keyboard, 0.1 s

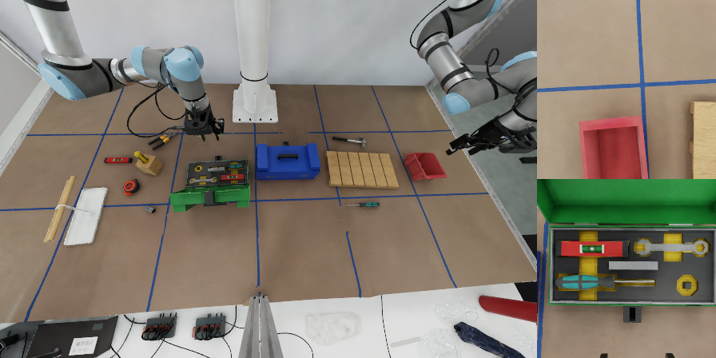R -206 607 461, 0 100 0, -100 0 -9, 52. L 789 566 391, 4 100 -3, -100 4 0, 88. Camera 807, 5 91 42, 100 -5 0

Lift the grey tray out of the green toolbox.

R> f4 s4 e4 x18
